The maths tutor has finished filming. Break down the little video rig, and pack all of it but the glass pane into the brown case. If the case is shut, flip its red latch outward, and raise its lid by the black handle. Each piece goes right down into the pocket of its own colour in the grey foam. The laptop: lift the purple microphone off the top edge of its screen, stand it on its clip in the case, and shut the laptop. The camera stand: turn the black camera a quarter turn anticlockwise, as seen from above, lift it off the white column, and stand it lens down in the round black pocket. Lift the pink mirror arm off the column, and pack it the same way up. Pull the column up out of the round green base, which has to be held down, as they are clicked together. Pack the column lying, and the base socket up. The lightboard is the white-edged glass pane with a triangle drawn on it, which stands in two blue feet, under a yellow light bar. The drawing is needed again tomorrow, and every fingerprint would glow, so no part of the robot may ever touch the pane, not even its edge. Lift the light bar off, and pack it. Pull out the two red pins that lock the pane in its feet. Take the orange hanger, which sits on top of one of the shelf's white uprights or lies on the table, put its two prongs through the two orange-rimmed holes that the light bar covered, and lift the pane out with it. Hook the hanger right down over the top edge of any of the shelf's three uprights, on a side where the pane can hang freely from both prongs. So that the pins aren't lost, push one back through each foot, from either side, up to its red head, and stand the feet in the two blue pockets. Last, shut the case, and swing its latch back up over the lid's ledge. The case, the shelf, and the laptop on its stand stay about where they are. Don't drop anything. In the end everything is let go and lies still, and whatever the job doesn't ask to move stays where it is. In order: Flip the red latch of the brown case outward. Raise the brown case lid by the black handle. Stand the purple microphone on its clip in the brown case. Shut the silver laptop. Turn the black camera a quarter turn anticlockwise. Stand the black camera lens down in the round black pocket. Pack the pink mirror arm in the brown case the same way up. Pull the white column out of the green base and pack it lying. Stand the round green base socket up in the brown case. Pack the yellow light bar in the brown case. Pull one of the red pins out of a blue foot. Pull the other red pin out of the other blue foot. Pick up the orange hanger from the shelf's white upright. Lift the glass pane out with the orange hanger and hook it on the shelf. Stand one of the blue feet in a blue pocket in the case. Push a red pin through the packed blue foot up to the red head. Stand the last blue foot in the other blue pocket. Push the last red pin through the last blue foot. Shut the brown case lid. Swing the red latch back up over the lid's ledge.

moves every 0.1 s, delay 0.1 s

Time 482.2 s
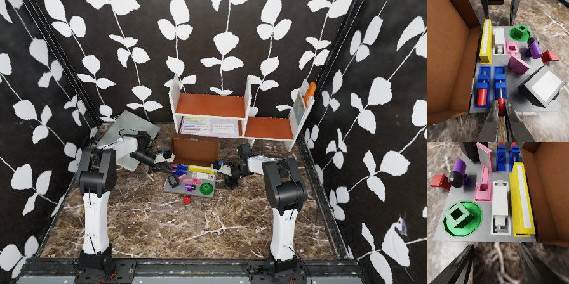C550 R507718378429570507510501599070 L454712387577563489487497401013

L511499501502503500490
L510499500501503500490
L507499501
L504499502
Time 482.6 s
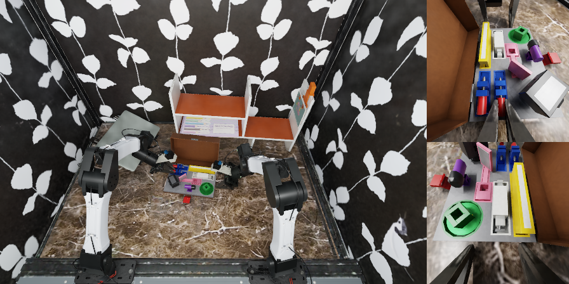C550 R507718378429570507510501599070 L456712387577563487485498401013

L502499501
L502499501
L502499501
L502499501
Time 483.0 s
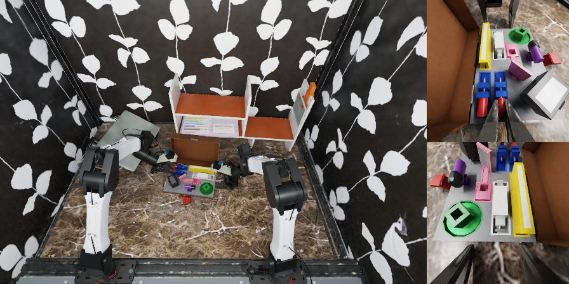C550 R507718378429570507510501599070 L457712387577563487485498401013

L502499501
hold
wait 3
L501499500501500500514
L501500500501500500509
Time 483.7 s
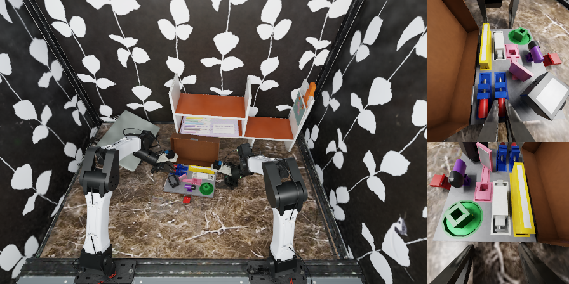C550 R507718378429570507510501599070 L457712387576563487484498401013

L501500500501500500507
hold
L497500500
L497500500
